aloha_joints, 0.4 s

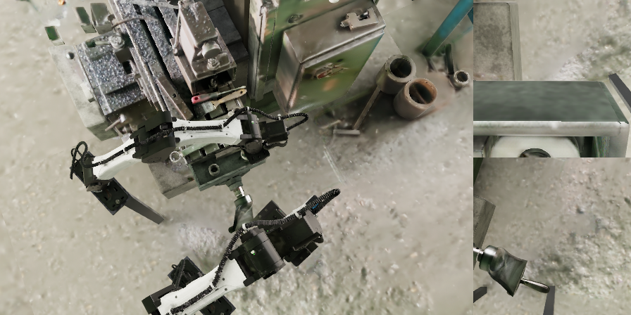R joints -13 78 98 -84 -7 -11, 275 -276 305, 46 1 -89, 0 -100 -2, 94. L joints -34 139 115 -59 -1 -13, 416 -40 9, 11 -4 -99, -35 -94 0, 25. Camera 122 -257 1290, 18 18 -97, 71 -70 0
[-0.588, 2.432, 2.013, -1.038, -0.026, -0.228, 0.27, -0.235, 1.354, 1.707, -1.466, -0.118, -0.200, 1.00]

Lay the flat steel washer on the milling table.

[-0.593, 2.430, 1.979, -0.995, -0.027, -0.224, 0.26, -0.235, 1.354, 1.707, -1.466, -0.118, -0.200, 1.00]
